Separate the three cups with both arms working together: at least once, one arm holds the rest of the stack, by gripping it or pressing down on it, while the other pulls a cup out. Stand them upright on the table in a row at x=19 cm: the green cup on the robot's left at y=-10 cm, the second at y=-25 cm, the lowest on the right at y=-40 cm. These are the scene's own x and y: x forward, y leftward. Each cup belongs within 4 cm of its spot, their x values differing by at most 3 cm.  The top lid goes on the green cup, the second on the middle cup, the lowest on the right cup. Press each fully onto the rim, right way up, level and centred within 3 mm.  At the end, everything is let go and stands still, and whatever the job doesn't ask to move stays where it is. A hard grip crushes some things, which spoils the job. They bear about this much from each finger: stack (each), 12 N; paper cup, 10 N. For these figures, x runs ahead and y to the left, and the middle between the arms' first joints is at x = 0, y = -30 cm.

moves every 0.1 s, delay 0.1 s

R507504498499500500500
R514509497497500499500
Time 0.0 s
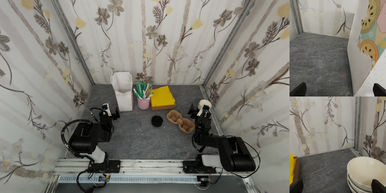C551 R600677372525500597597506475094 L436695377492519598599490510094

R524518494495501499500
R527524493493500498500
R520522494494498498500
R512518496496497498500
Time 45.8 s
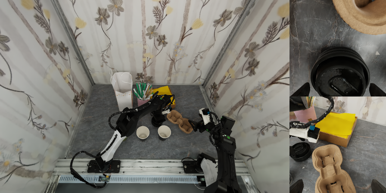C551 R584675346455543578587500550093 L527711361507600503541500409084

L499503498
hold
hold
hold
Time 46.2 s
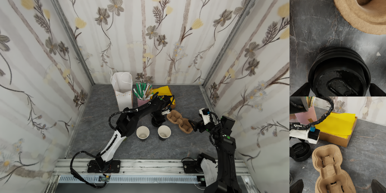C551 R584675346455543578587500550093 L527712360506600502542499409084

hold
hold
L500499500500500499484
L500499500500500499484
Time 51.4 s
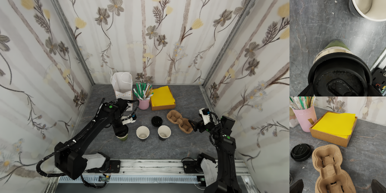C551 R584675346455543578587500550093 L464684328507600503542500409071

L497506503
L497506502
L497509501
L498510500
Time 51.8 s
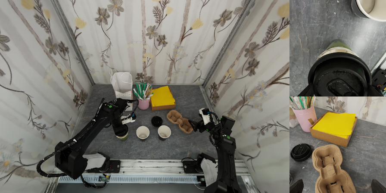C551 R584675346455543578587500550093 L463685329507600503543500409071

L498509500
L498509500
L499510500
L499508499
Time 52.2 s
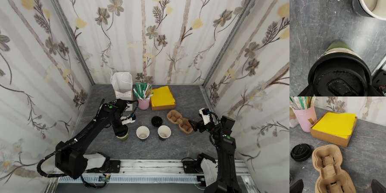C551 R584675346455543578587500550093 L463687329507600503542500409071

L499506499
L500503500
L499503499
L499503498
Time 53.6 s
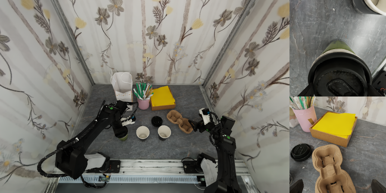C551 R584675346455543578587500550093 L462690328506600502542499409071

L501506501
L500507502
L500507500
L499509498
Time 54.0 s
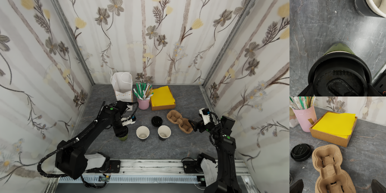C551 R584675346455543578587500550093 L462691329507600504542500409071

L499511497
L499512496
L500509497
L499508497
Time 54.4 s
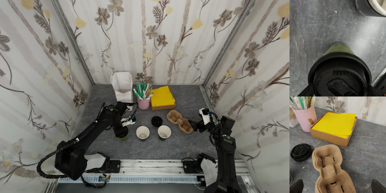C551 R584675346455543578587500550093 L462693329508600504542501409071

L499507497
L499507498
L499507498
L499507498
L499507498
L499507498
L499504498
L499501498
L499501498498500501513
L499501498498500501513
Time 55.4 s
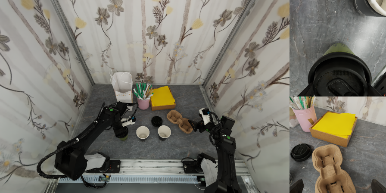C551 R584675346455543578587500550093 L463693329508600504542500409072

L499501499499500501509
L498502499
L498502499
L498502499
L498492499
L499482500
L511477506
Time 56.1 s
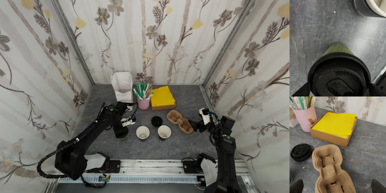C551 R584675346455543578587500550093 L463692329508600503542499409082

L524473513501501501500
L523479512
L528487513
L530491514501498500500
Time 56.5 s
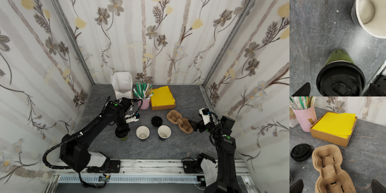C551 R584675346455543578587500550093 L469687332507600502540499408082

L538492519
L529492516
L530492517503498499500
L533491519504499499500
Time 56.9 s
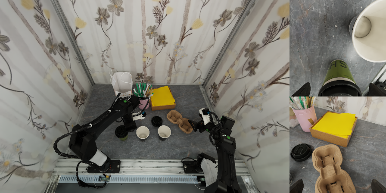C551 R584675346455543578587500550093 L478688336506600499539497408082

L542491523504500498500
L531493516503499499500
L530495516503498499500
L533495518503498499500
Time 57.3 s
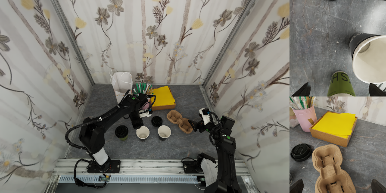C551 R584675346455543578587500550093 L488688342506600500537497407082

L541497522503499498500
L531497516503499499500
L529500514
L532500516503499499500
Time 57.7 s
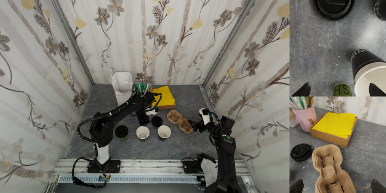C551 R584675346455543578587500550093 L498690347506600500537498407082

L541502520503500498500
L530502514
L529504513
L531503514502499499500
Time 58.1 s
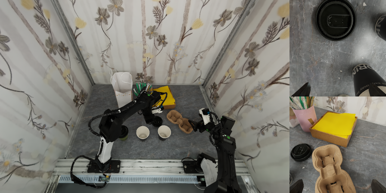C551 R584675346455543578587500550093 L508693352506600500536498407082

L540505519
L531505512
L525508508501500500500
L520506507
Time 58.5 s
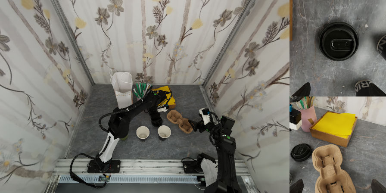C551 R584675346455543578587500550093 L518697357507600501535498406082

L522506509
L521506508
L517505505
L513504503
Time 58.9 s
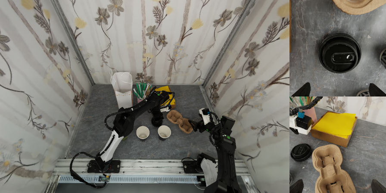C551 R584675346455543578587500550093 L524701360507600501534498406082

L508503501
L507503500
L507505501
L507507500501500500500
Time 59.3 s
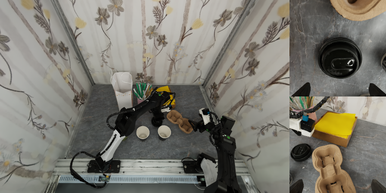C551 R584675346455543578587500550093 L525703361507600501535498406082

L507510500
L506509499
L506506499
L505503499
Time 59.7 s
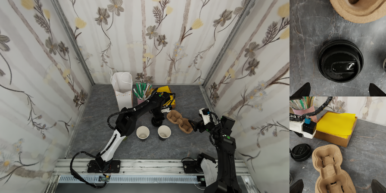C551 R584675346455543578587500550093 L525705361507600500535498406082

L506501499
L505501499
L505501499
L504501499
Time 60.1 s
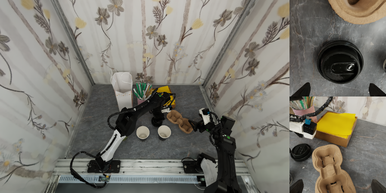C551 R584675346455543578587501550093 L526705361507600500534498406082

L503501500
hold
hold
hold
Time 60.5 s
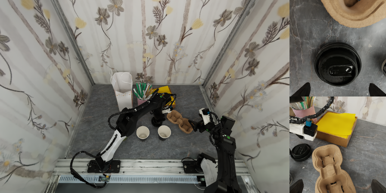C551 R584675346455543578587501550093 L527706360507600501534498406082

L500498501
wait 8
L500505501
L501511502
L500512502
L499516500
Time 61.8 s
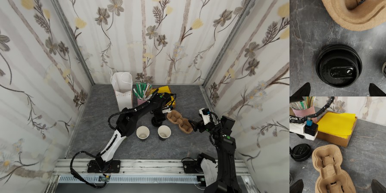C551 R584675346455543578587501550093 L528706361508600502534499406082

L497518499
L497519499
L497517499
L498516499
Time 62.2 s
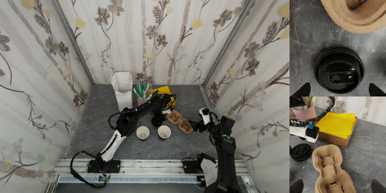C551 R584675346455543578587501550093 L528709361508600502534499406082

L497517499
L497518499
L497516499
L497513499
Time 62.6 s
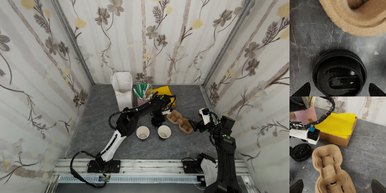C551 R584675346455543578587501550093 L528711361508600502534499406082

L496510498
L496509498
L495508498
L496507498
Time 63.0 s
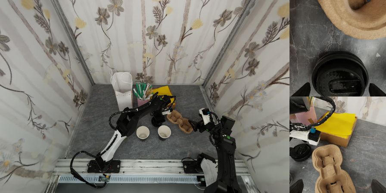C551 R584675346455543578587501550093 L528713361508600502534499406083

L496507498
L497505498
L498503499
hold
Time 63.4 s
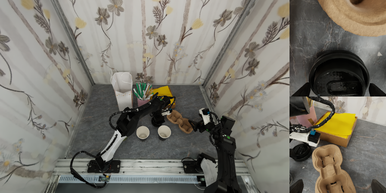C551 R584675346455543578587501550093 L527714361507600501534498406083

hold
hold
L500500500500500500485
L500500500500500500485
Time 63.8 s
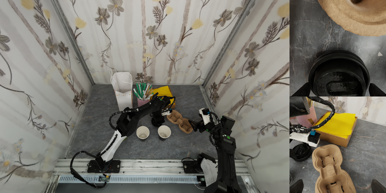C551 R584675346455543578587501550093 L527714361507600501534498406080

L500500500500500500491
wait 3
L500491500
L500483500
L496471498
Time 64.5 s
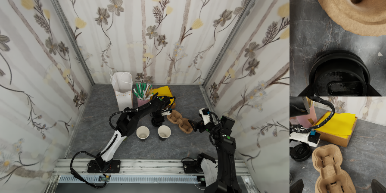C551 R584675346455543578587501550093 L527714361507600501534498406070

L492462497
L478453491
L467442487
L457429486503500498500
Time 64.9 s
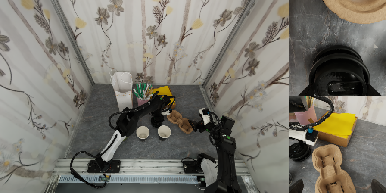C551 R584675346455543578587501550093 L525710359505600499535497406070

L452426485503500497500
L452433480502501498500
L451442473
L459459464
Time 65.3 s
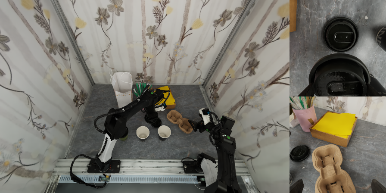C551 R584675346455543578587501550093 L511691355507600502536499407070

L466470459
L473478459
L481484463
L490488467502501498500
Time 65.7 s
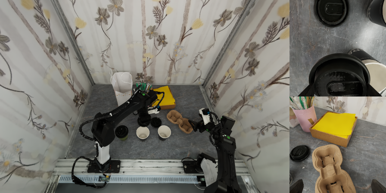C551 R584675346455543578587501550093 L500684344505600500535498406070

L495491472503501497500
L497492478503499497500
L498491484503499496500
L501491488504498496500
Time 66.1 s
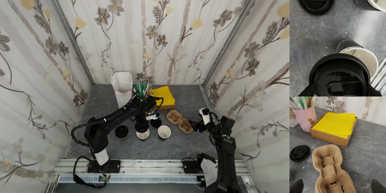C551 R584675346455543578587501550093 L497685335503600498533497406070

L503492490504499496500
L504493491503499496500
L504493491503499496500
L504494492503499496500
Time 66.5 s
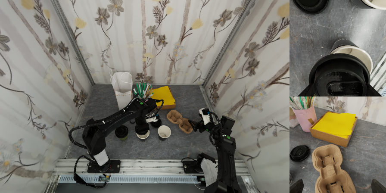C551 R584675346455543578587501550093 L497686332504600499534497406070

L503493492503499497500
L503490494503499496500
L502489497503499496500
L501488498503499496500
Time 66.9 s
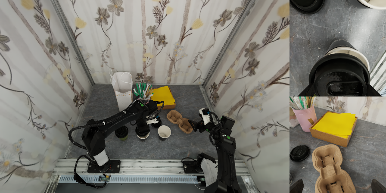C551 R584675346455543578587501550093 L498687330504600499534497406070

L501488498503499497500
L500489498503499497500
L500489498503499497500
L500490498502500497500
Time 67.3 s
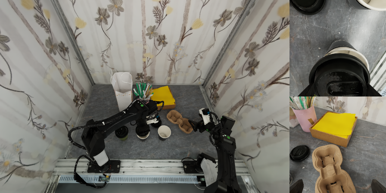C551 R584675346455543578587501550093 L498686330505600500534498406070

L500494498
hold
hold
hold
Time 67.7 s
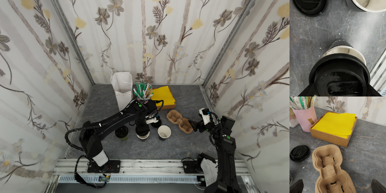C551 R584675346455543578587501550093 L498684330507600502534499406070

L501503498
L503506497
L502506497
L502508498
L503508500
L503506500
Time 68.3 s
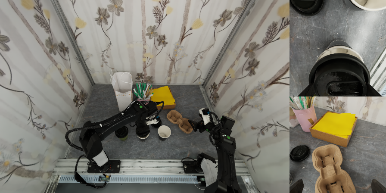C551 R584675346455543578587501550093 L499686328506600501534499406070

L503506501
L502507501
L502507501
L502504501
